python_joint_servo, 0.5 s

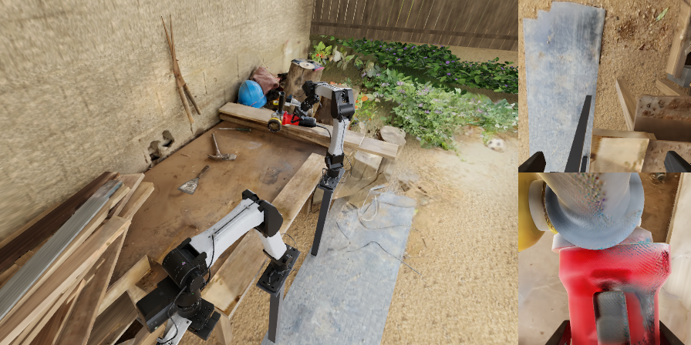R joints -41 93 83 -59 -30 -56, 331 -485 207, 56 18 -81, 34 -94 3, 62. L joints 78 107 106 -83 0 -18, 76 674 201, 1 11 -99, 99 10 2, 91. Camera -208 813 929, 40 -66 -63, -86 -51 0
right.servo_j([-0.711, 1.620, 1.448, -1.034, -0.518, -0.978])
right.gripper.move(0.062)
left.servo_j([1.367, 1.876, 1.857, -1.449, -0.006, -0.316])
left.gripper.move(0.091)

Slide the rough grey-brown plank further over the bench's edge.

right.servo_j([-0.499, 1.617, 1.412, -1.218, -0.635, -1.160])
right.gripper.move(0.022)
left.servo_j([1.381, 1.878, 1.888, -1.464, -0.029, -0.289])
left.gripper.move(0.093)
